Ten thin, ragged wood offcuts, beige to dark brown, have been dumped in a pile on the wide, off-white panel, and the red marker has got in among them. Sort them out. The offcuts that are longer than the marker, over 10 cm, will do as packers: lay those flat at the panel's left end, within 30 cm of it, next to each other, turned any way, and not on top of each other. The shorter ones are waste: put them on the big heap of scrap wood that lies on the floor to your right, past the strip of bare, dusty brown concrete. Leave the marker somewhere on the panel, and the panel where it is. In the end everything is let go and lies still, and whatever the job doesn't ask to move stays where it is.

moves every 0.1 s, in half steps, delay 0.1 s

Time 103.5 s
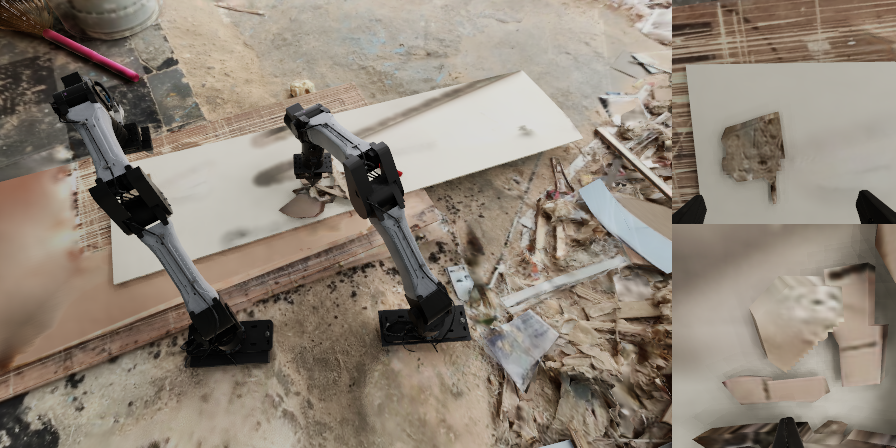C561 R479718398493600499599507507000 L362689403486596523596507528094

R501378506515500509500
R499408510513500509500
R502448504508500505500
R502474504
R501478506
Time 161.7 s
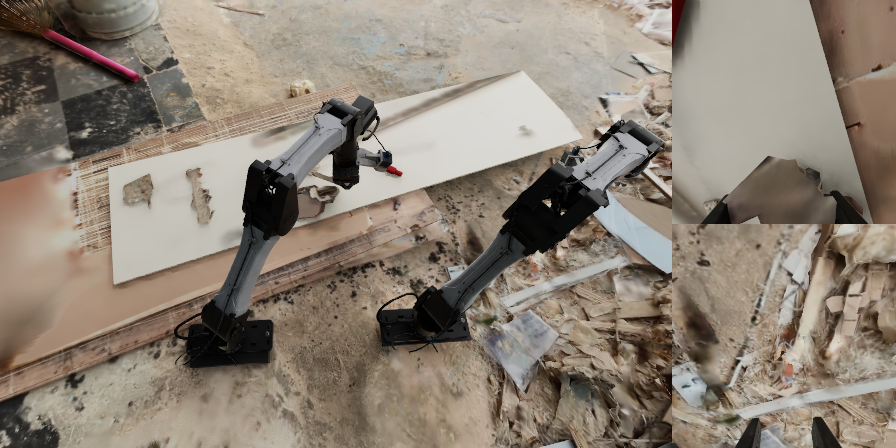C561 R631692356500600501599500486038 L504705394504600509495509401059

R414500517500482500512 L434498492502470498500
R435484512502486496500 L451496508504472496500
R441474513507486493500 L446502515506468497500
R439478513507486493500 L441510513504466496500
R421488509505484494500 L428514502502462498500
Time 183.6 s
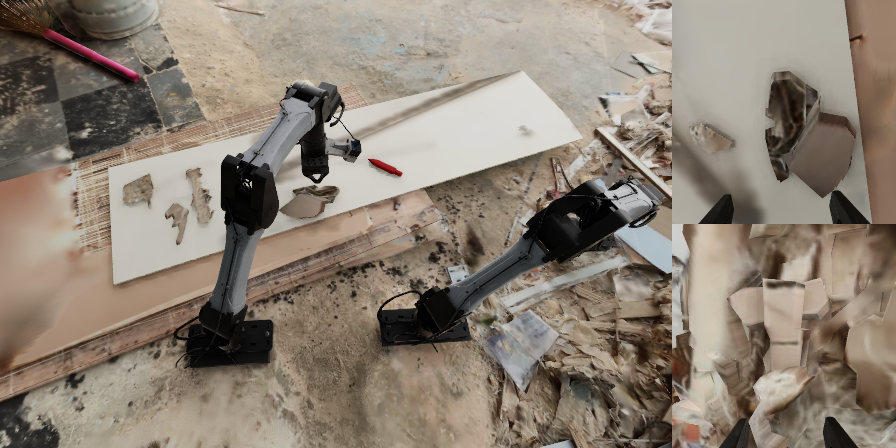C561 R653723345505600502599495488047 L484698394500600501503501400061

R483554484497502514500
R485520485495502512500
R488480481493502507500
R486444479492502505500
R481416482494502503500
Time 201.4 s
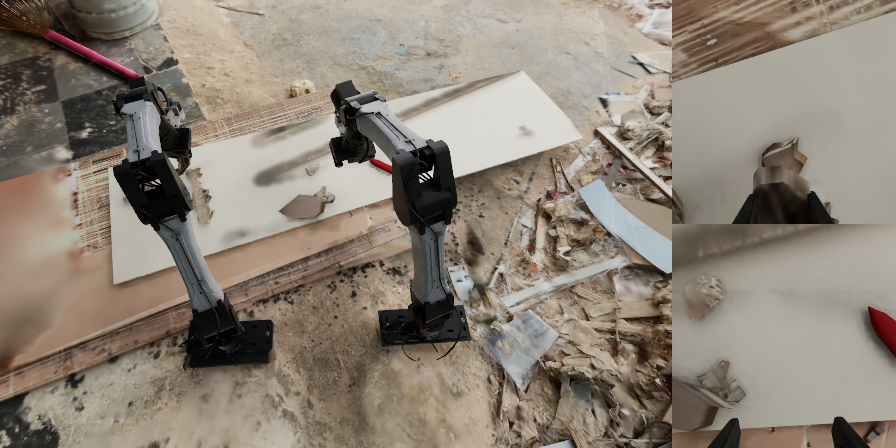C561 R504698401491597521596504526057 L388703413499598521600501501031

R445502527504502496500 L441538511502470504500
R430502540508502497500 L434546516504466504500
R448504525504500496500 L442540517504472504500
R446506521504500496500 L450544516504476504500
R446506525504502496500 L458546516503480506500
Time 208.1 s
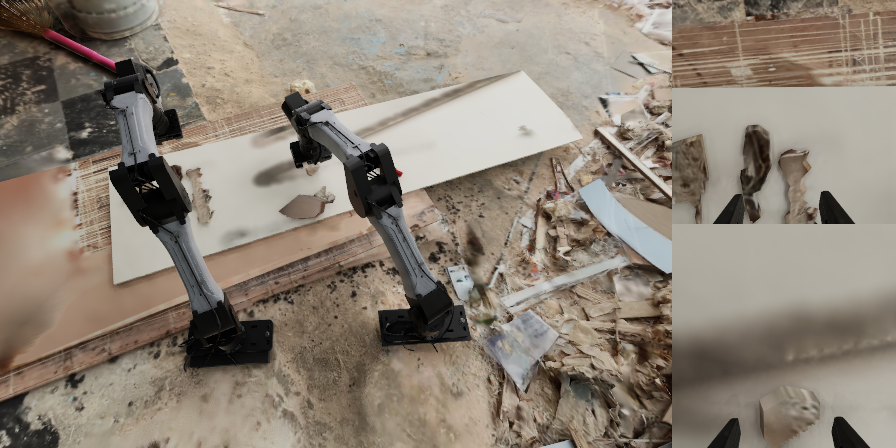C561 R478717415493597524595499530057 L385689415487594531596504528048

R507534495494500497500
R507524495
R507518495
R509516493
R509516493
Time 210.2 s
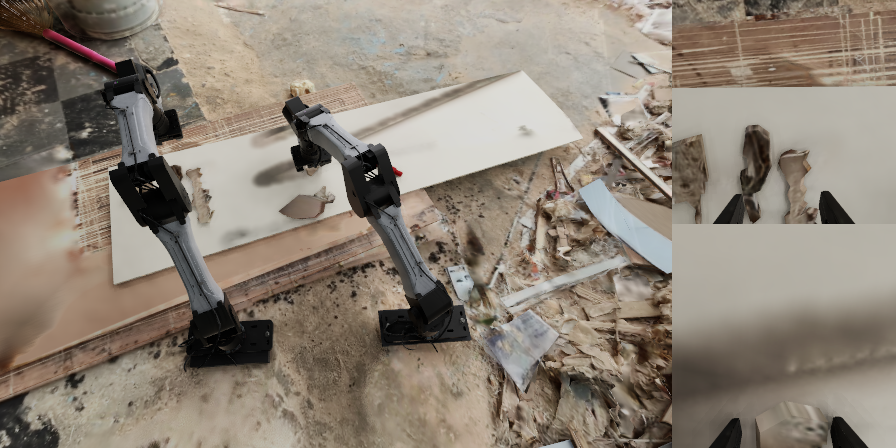C561 R478721415494597522595499530056 L385689415487594531596504528048

R502502500500500500490
R504502500500500498490
R504500500500502498490
R506500501502502498490
R506500503502502496490
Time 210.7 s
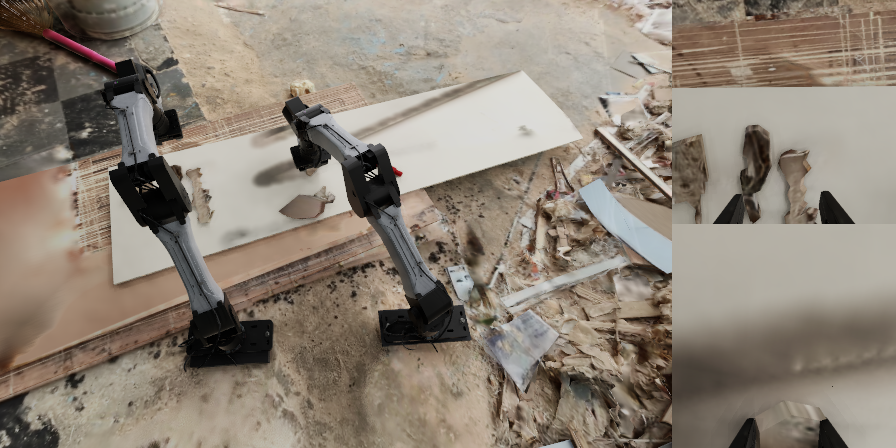C561 R478721414493598521595501531039 L385689415487594531596504528048

R508500503502502496490
R510500503502502496490
R510500503502502496495
R510500503502502496495
R510476499502502496495
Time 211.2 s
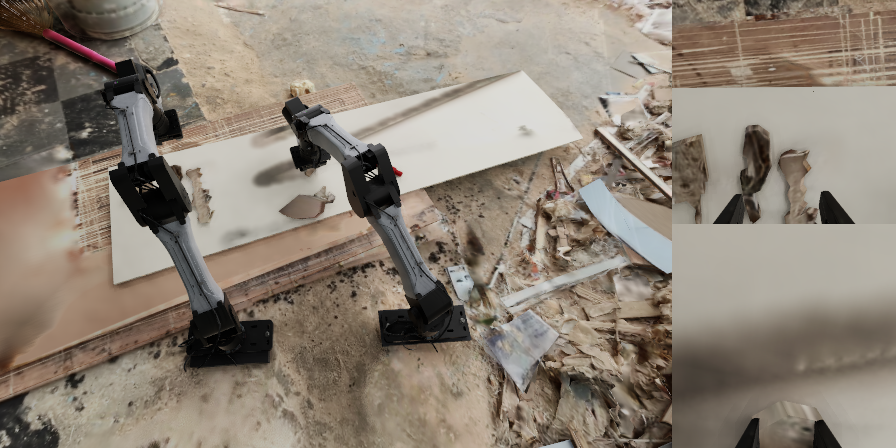C561 R477721414492597521595501531033 L385689415487594531596504528048

R510452495504502498505
R513412489506502501500
R509374485510502503500
R495376492511500509500
R480390502515498515500
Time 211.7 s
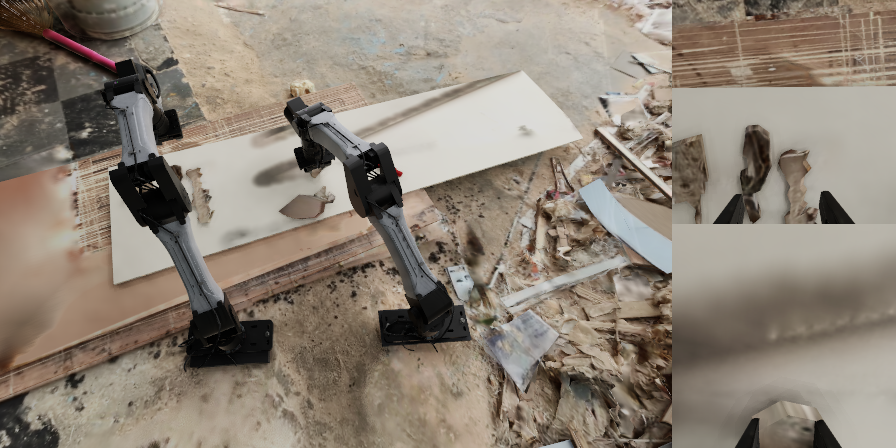C561 R482719412499598518595495530033 L385689415487594531596504528048

R471412509515498517500
R469430511512498519500
R467436513512498519500
R465436515512498519500
R467438515512498519500
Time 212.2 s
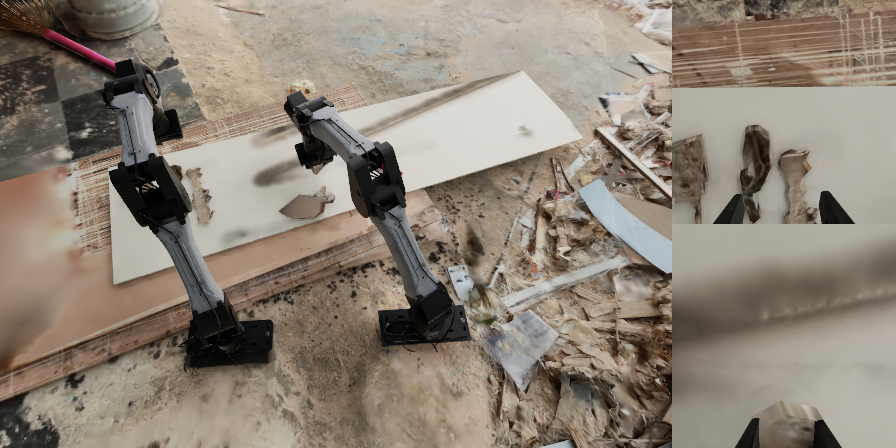C561 R484713411501598520595494530033 L385689415487594531596504528048

R473446512511498517500
R482468504505498510500
R488492503501500506500
R494510501
R498520498
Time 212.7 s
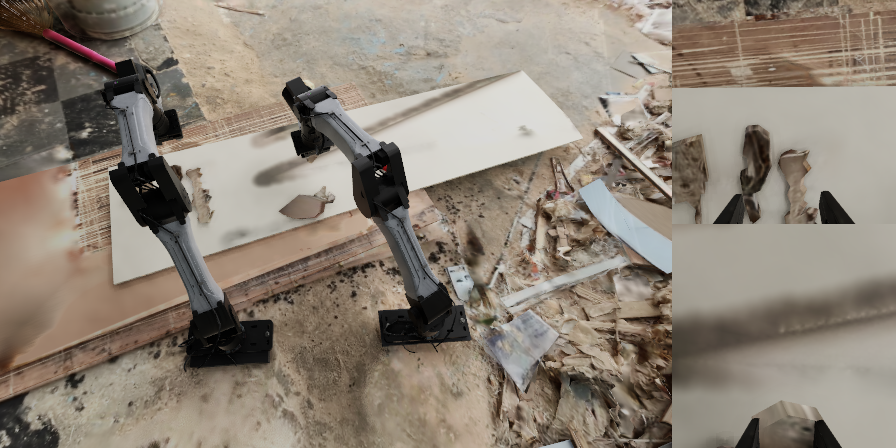C561 R480703413493596526595499530033 L385689415487594531596504528048

R500520500
R500520500
R502518498
R502518498
R502518498
R502518498
R502518498
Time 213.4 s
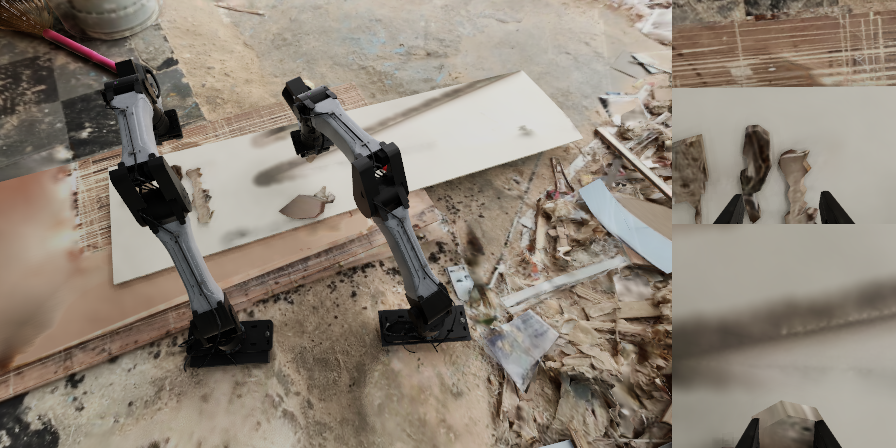C561 R480703413492596526596500529033 L385689415487594531596504528048

R502516498
R502510498
hold
hold
hold
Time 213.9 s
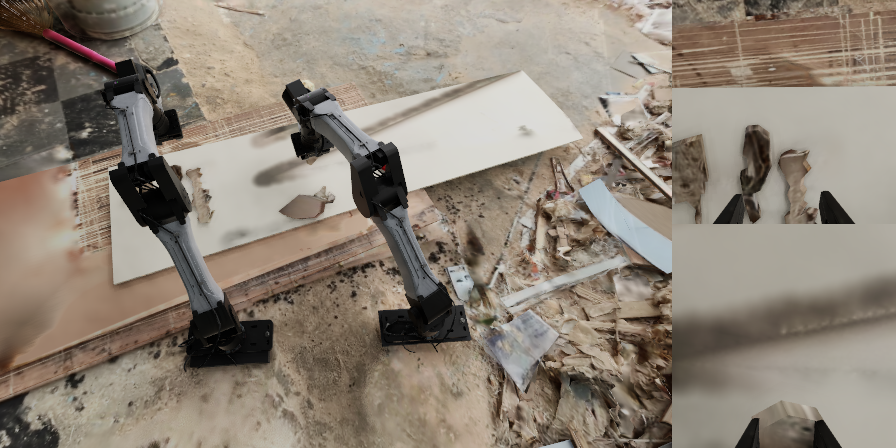C561 R480705413493597525596500529033 L385689415487594531596504528048

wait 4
R529496491 L517502493498510502540
R558496481500504500500 L531504487495520506540
R579486473 L546502484493528507526
R558448499513504507500 L537492493497526508506
R553430513521502510500 L534490497499526510500
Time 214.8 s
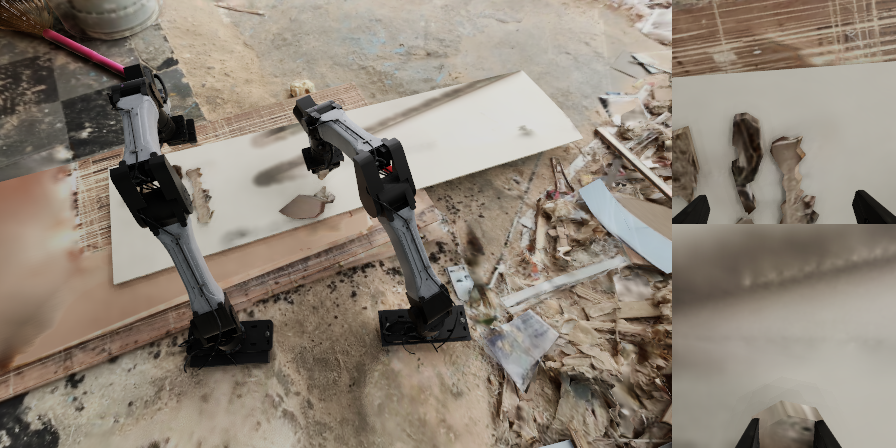C561 R490714405498599516596497527033 L390691413489595528598505520091

R553434509519502510500 L533496491497528510500
R569452490513500507500 L540502483493532511500
R553460495510500505500 L533498491495526510500
R558460497512500505500 L535496491495526510500
R558460497512500505500 L535498489495528510500
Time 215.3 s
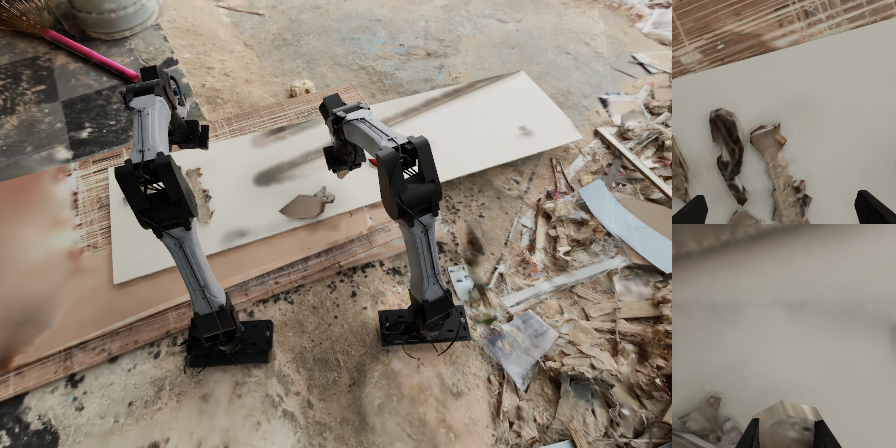C561 R503710403497598520597498523033 L397691410489596526599510503093

R574462482510500505500 L542500482493532509500
R557458493512500505500 L531498489495526508500
R557458495512500505500 L533498489495526508500
R559462493512498505500 L533500487495528508500
R572466482510498503500 L542504482491532507500
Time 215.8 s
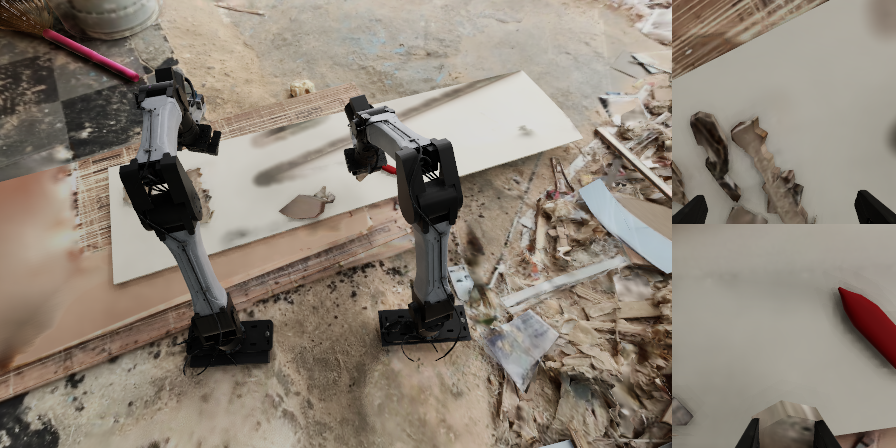C561 R516709400497598520598499519033 L405692408490597524598514486093

R557466489510498503500 L533500487493526505500
R559462493510500503500 L535500487493526505500
R559466491510498503500 L536502479492528505500
R572470480508498503500 L544504476489532507500
R560470485508498503500 L536502481492526505500
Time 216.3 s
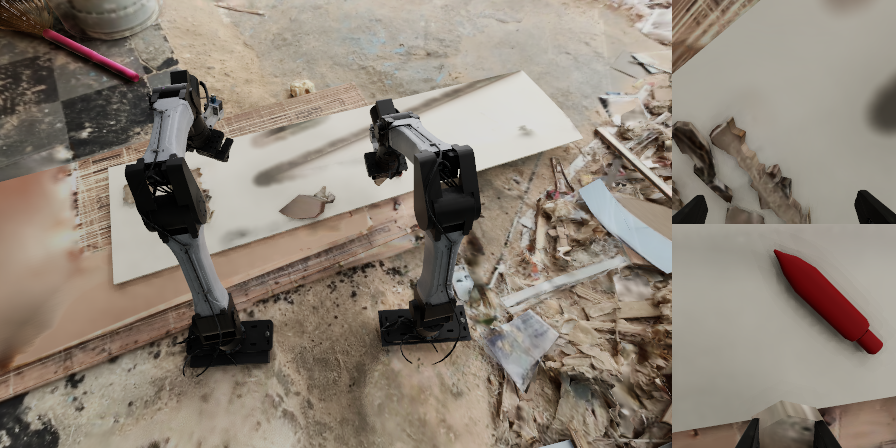C561 R530708395497598520599499516033 L412693405491597522594516469093

R559468487510498503500 L536502479492526505500
R559470487510498503500 L536506475492528505500
R572472480508498503500 L543506472490532505500
R557470487508498501500 L536502481492526503500
R557470487508498501500 L536502483492526503500
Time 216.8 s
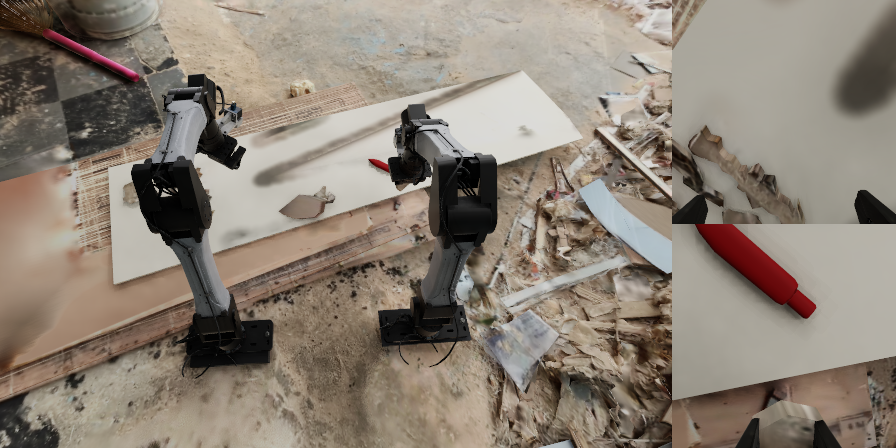C561 R544708391498598520599500512033 L421693402492598520586517452093

R560472483508496501500 L536504477490528505500
R572474476508498503500 L545506472488532505500
R560474483508498501500 L538504475490526503500
R558474485508496501500 L536504475490528503500
R558474483508496501500 L537506473490528503500
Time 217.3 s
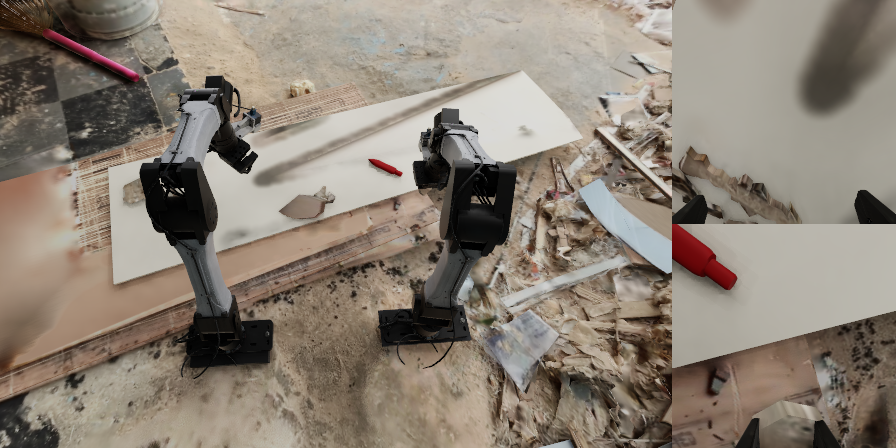C561 R558707387498598520600500507033 L429694401493598518576517438093

R570476476506496501500 L543508470488532503500
R558476481506498501500 L537506473490526503500
R556476481506496501500 L537504473490526503500
R556476477506494501500 L537504471490528503500
R569476472506496501500 L543506468488532503500
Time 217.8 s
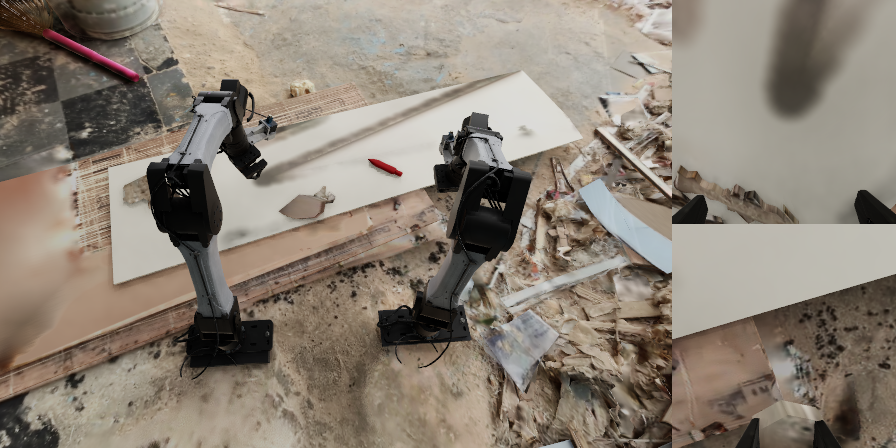C561 R570707383499598521600500505033 L436695398493598516565517426093

R556476477 L535506471488526501500
R552476477504496500500 L535506473488526501500
R554476477504494500500 L537506471488528501500
R566476476504496502500 L545508468488534501500
R558476483 L539508469488528501500
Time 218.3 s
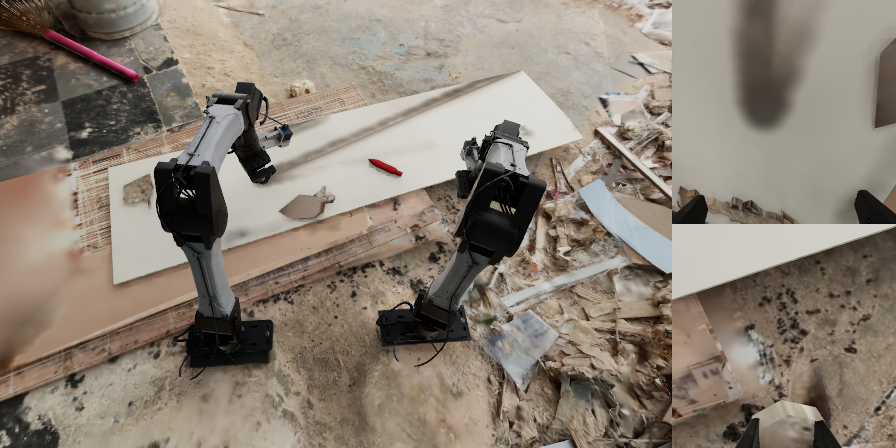C561 R583707379499598521600500503033 L443695396494599514552515416093

R557478487504496500500 L537508469488528501500
R560484485 L539506469488528499500
R570488480500496504500 L545508466486532499500
R558488483 L537506469486526499500
R556488483502496502500 L539508467486528499500
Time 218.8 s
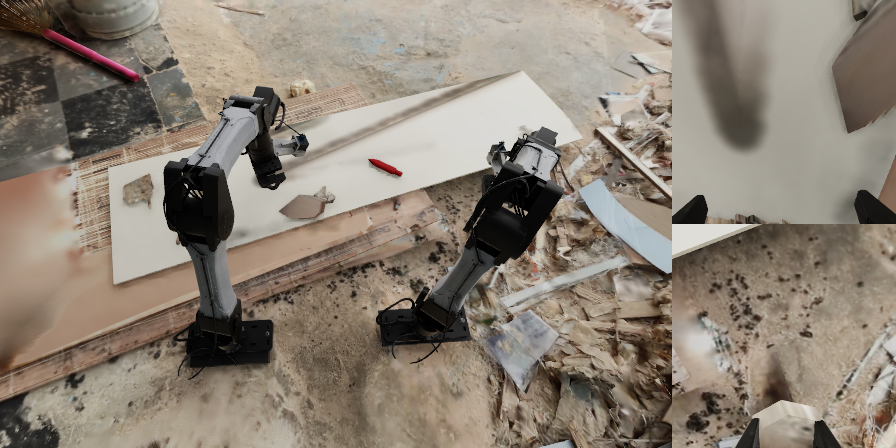C561 R598706374500597522600500499033 L451697393494599512535513407093

R558486481502496502500 L541510467486528499500
R570486480502498502500 L549512466484534499500
R558486485 L541512469486526497500
R556488483 L539514469484528497500
R556488481502496504500 L539514469484528497500
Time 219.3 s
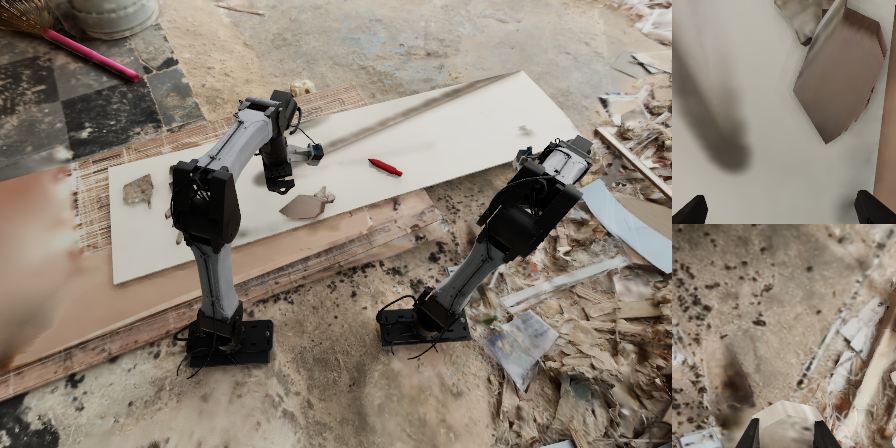C561 R613706369502597522600499495033 L460697390495599510517510402093

R570488480502498504500 L547516466482532498500
R554488481 L541516469484526499500
R554490481 L543518472484528499500
R554490481502496504500 L542520474482530496500
R568492478502498504500 L549522470482534496500
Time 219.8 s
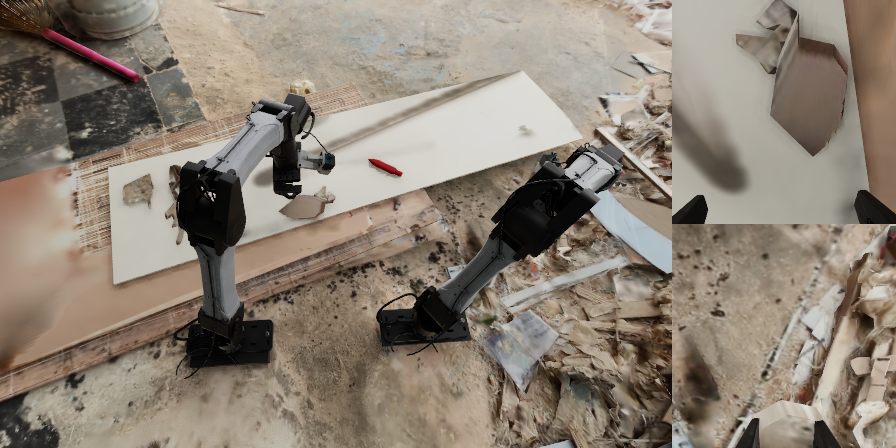C561 R627706365503597522600499493033 L468697386497600508499508400093

R552492480 L542522474482526498500
R550502478501500506500 L526520478484516499500
R550510480501498506500 L511518487486508499500
R562516479501500506500 L503516488486504499500
R546512482 L503516488486502499500
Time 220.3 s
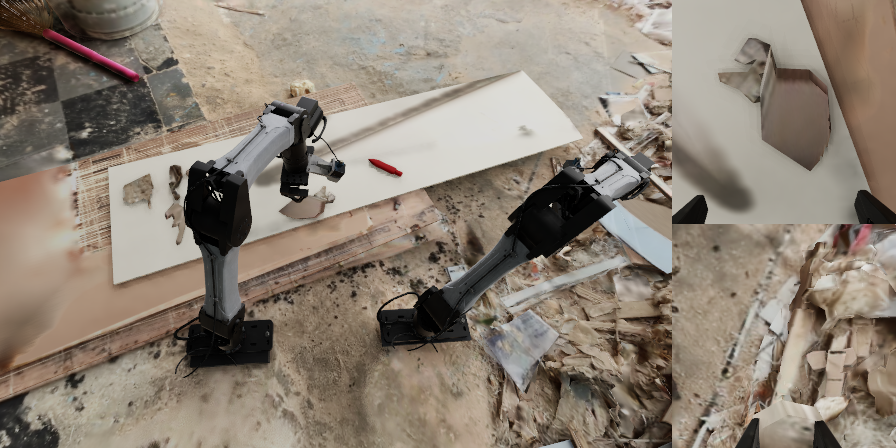C561 R640707362504597522599498490033 L473698384498600506487506401093

R540524481 L503516488486502499500
R533538487502498504500 L503516488486502499500
R541554488502500502500 L503516490488502499500
R531540493 L501510490492500499500
R528542496 L501502494
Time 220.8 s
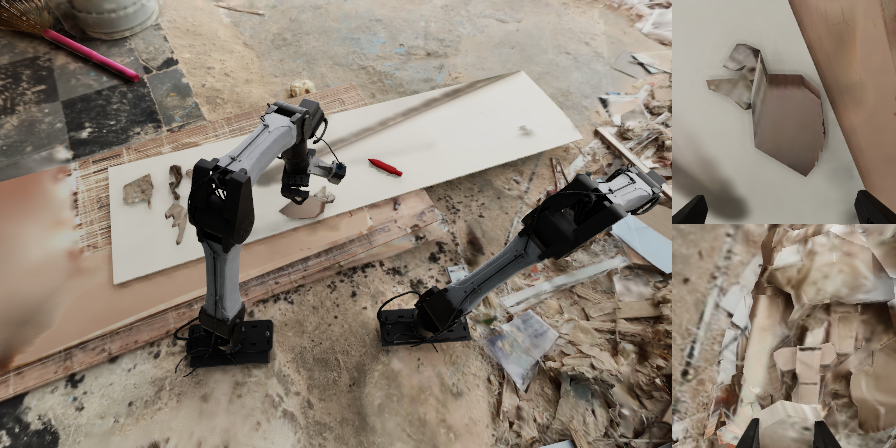C561 R649717357501598520599501487033 L474700383499600501485501401093

R528542502506500497500
R526542504506498497500
R518546502
R508532499504498502518
R502516500504498502518
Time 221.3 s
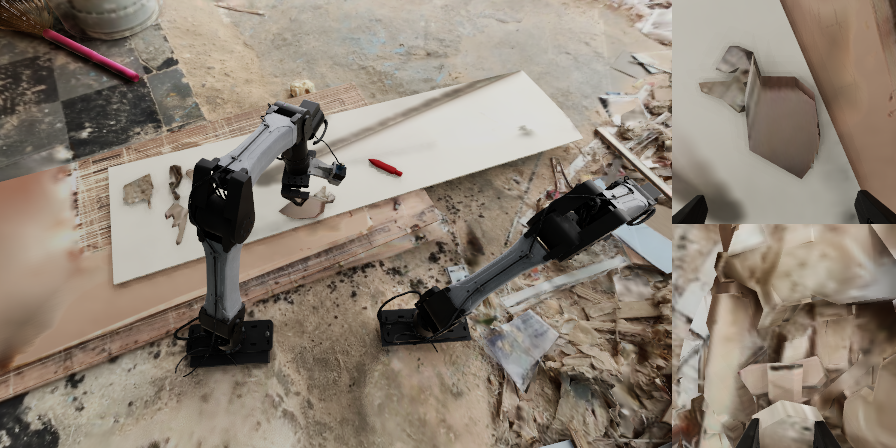C561 R654726356504598521599500486036 L474700382499600499485499401093

R498506500504496502512
R494502499
R492504499502498504500
R492502497
R493472491497498506500
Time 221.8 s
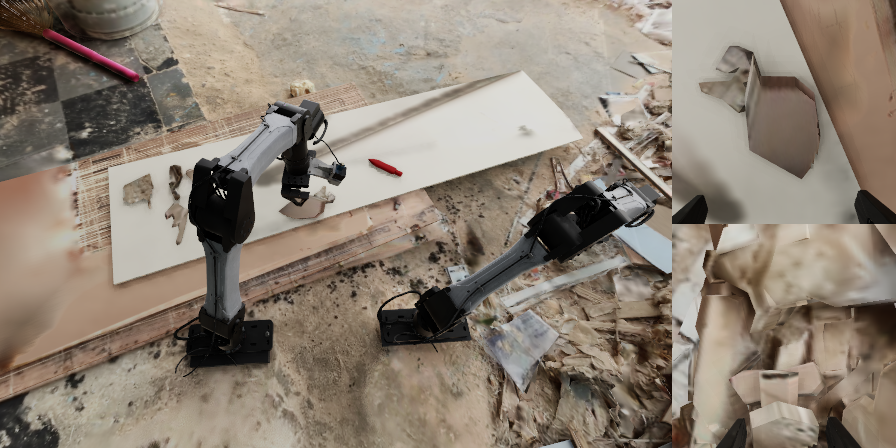C561 R655727357504598522599499486050 L474700382499600499485499401093

R491444485493498505500
R487416485490498503500
R481396488488500501500
R475398486486500501500
R465386491484500499500
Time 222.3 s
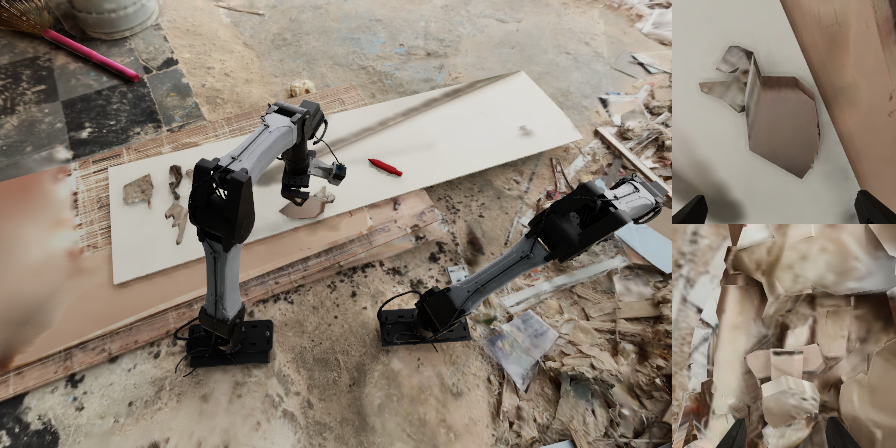C561 R653721355499598519599503487050 L474700382499600499485499401093

R456378500484500495500
R451384506484500495500
R443388511484502495500
R445398509484504495500
R445406507484504495500
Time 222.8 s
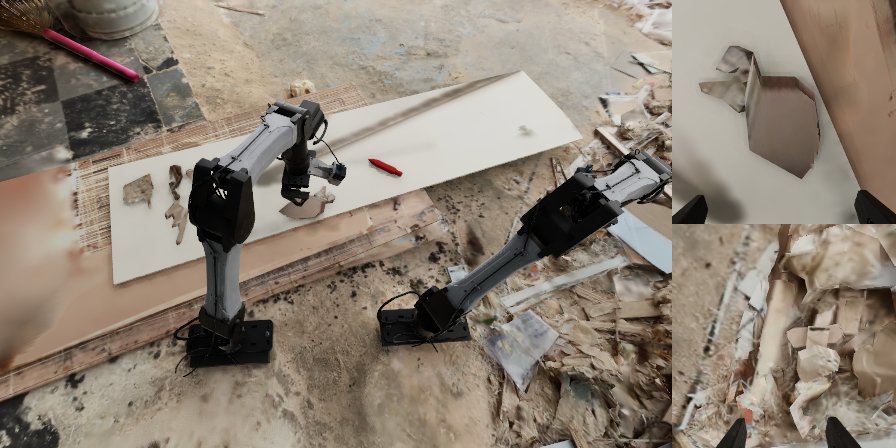C561 R645707356498599511599504489050 L474700382499600499485499401093

R460422500489506493500
R466426499491506493500
R472430498491506493500
R472432498491504493500
R474434502493504491500
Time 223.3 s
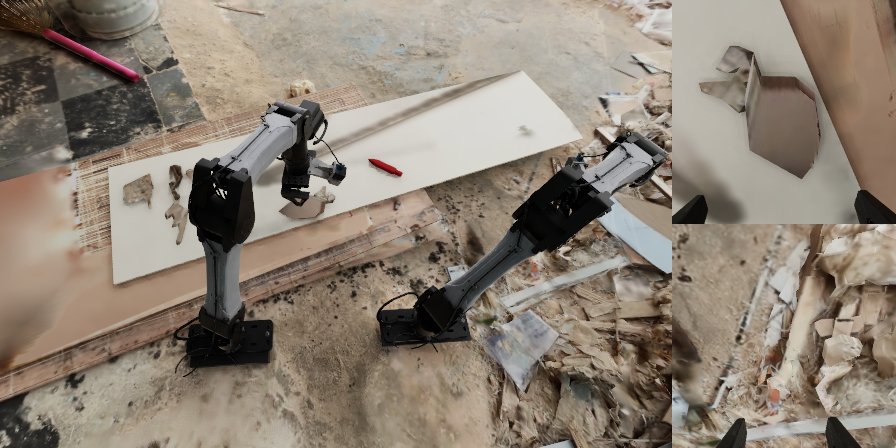C561 R638701358496600505599505488050 L474700382499600499485499401093

R476438500495504492500
R480438498495504490500
R484438497497504490500
R486438499497504490500
R486438499497502490500
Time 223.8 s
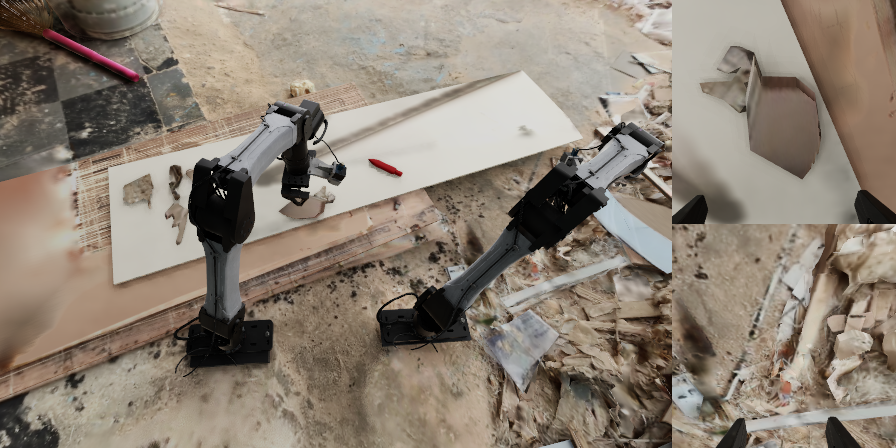C561 R634697359495600502599505488050 L474700382499600500485499401093

R488442499497502490500
R490448497497502490500
R492450495499502490500
R496452496499502490500
R496452496499502488500
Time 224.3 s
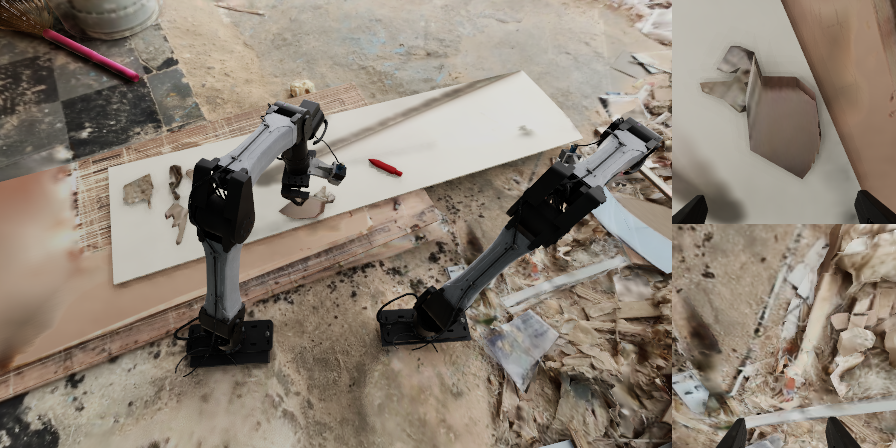C561 R633696360495600500599505488050 L474700382499600500485499401093

R496452496501502488500
R496454496501502490500
R496460496501502490500
R498476498
R500494498
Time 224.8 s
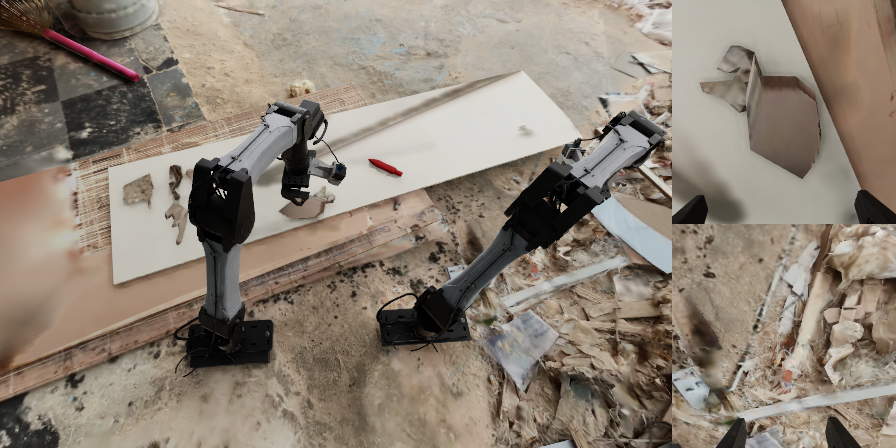C561 R632690360500600501599500487050 L474700382499600500485499401093

R500504500
R502506500
R502506500
R502506502
R502506502
R502506502
R502506502
R502506502
R502506502
R502506502 L498530498
R502506502 L496558496500496500500
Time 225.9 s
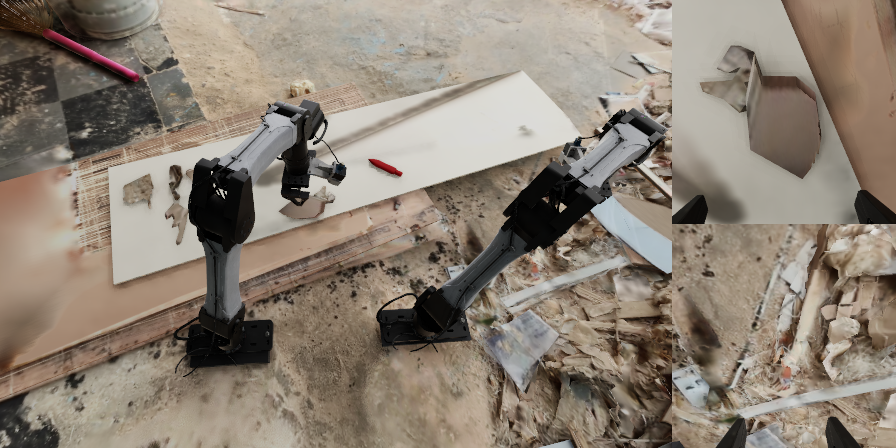C561 R632689359501600501599499487050 L474700382499600500485500401093

R502506500 L495578492
R502506500 L496568496
R500506500 L500556504502496500500
R500506500 L501552506
R500504500 L500554502
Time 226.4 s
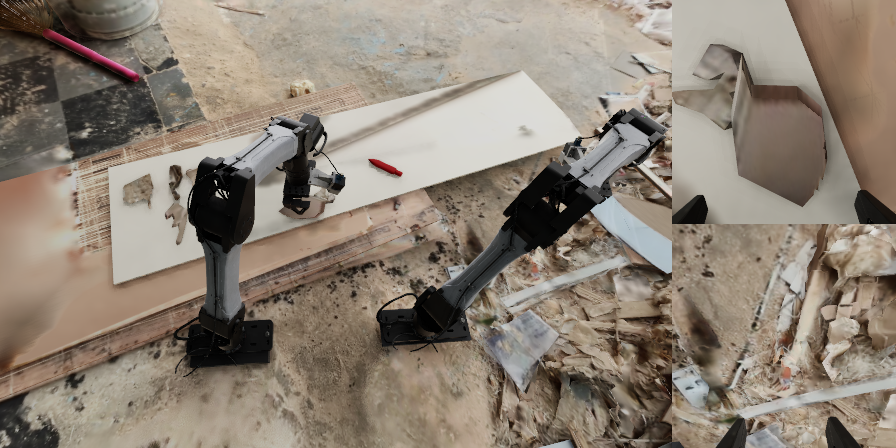C561 R632689359501600501599499487050 L474710381499600500487500401093

L498554498
L496552496
L495548492494498501500
L495548490494498503500
L495548488492498503500
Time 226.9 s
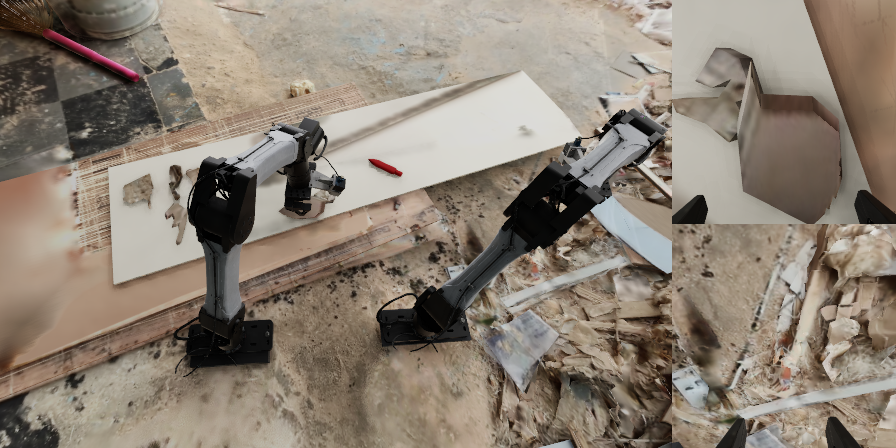C561 R632689360501600501599499487050 L474713383500600504488504401093

L495550490492500503500
L493552487492500503500
L493550485490500505500
L493544485490500505500
L495538488492500503500
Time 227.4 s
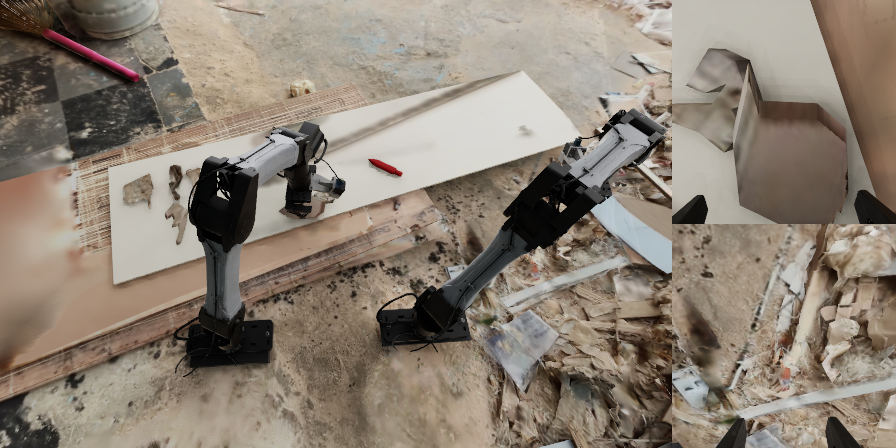C561 R632689360501600501599499487050 L474716383501600504489504401093

L493536487492500503500
L493534487492500503500
L493532485490500505500
L493528485492500503500
L495520490494500503500
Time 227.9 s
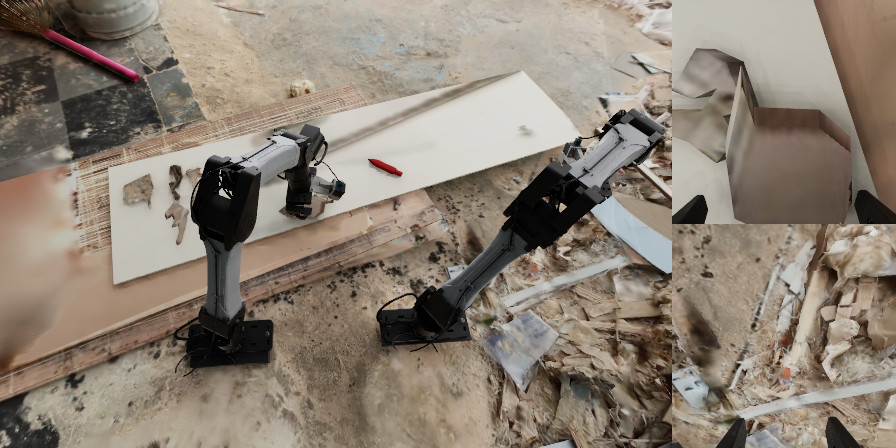C561 R632689360501600501599499487050 L474719382500600502489502401093

L497508494
hold
hold
hold
L500498502500500500495
L500498502500500500495
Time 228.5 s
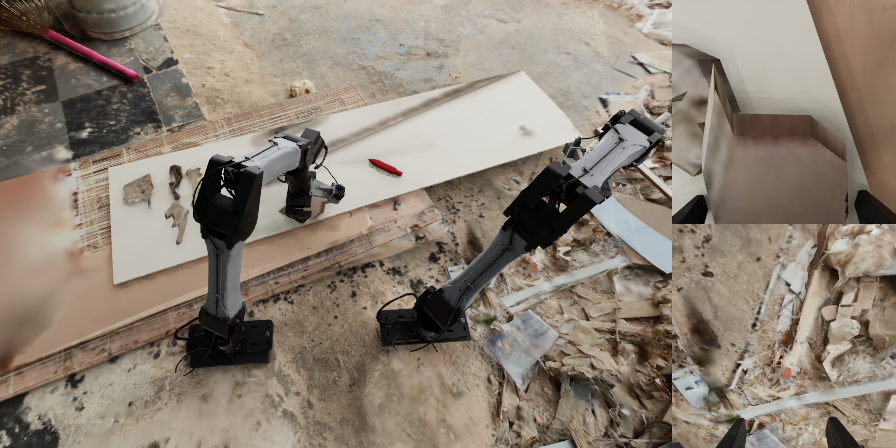C561 R632689359501600500599499487050 L473721381499600500489500401093

L502498500500500500490
L502498502500500500490
L502498500500500500490
L500498500500500500490
L500498500500500500490
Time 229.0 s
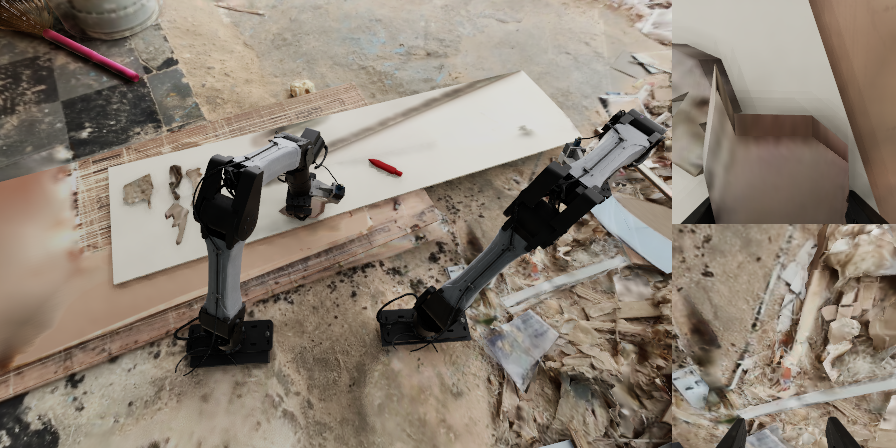C561 R632689359501600500599499487050 L473721381499600500489500401077

L500498500500500500490
L500498500500500500490
L500498500500500500495
L500498500500500500495
L500474500500500500495
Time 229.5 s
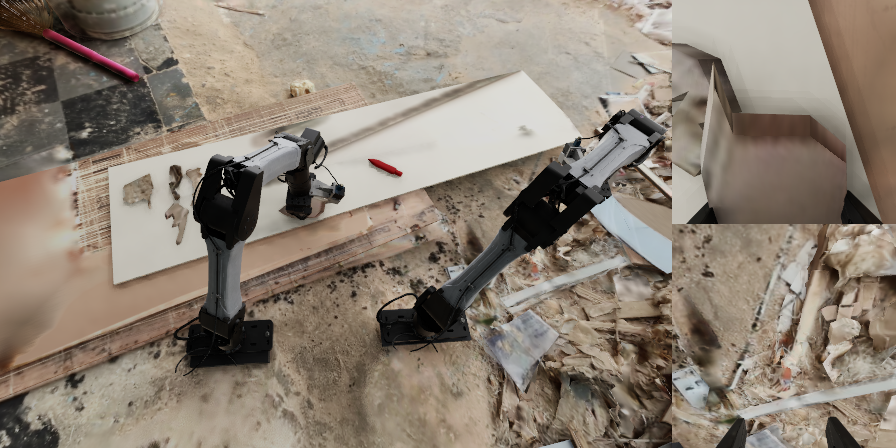C561 R632689360501600501599500487050 L473721381499600500489500401072

L502450500500500500505
L500412502
L498386498
L497406492
L493436485
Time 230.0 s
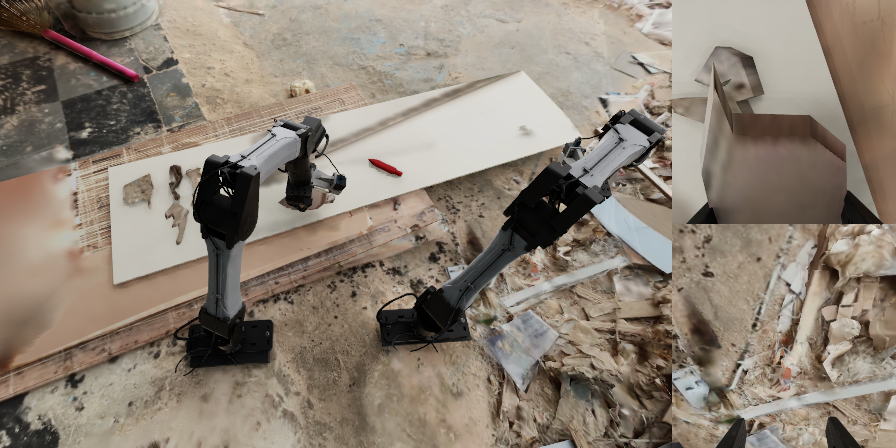C561 R632689360501600501599500487050 L474711383499600500489500401072

L492466481
L493480487
L497480494
L498480498
L500482500
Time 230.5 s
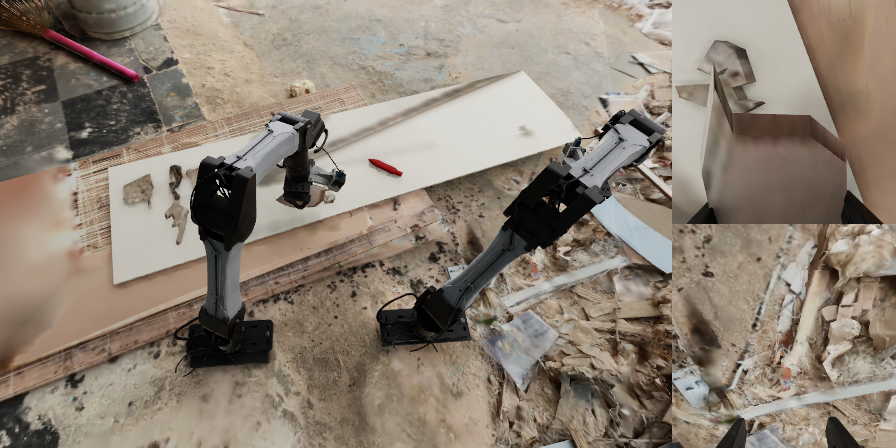C561 R632689360501600501599500487050 L473707381498600498489498401072

L500484500
L500492500
hold
L500504498
L500506498
